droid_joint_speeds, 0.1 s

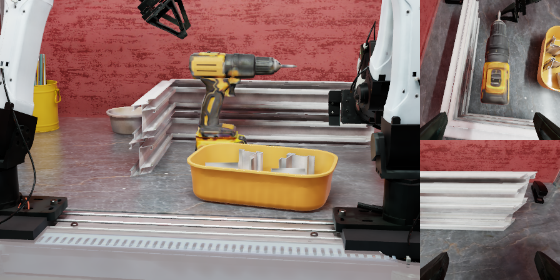R joints 3 91 20 52 0 2, 388 -289 100, 94 3 -33, 3 -100 1, 91. L joints -18 112 119 -74 36 62, 384 73 268, 12 -66 -75, -99 -7 -9, 91. Camera -870 -114 351, 96 10 -24, 10 -99 0

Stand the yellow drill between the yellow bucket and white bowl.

[0.00, 0.00, 0.00, 0.00, 0.00, 0.00, 0.00, -0.06, 0.20, 0.35, -0.19, 0.02, 0.07, 0.00]
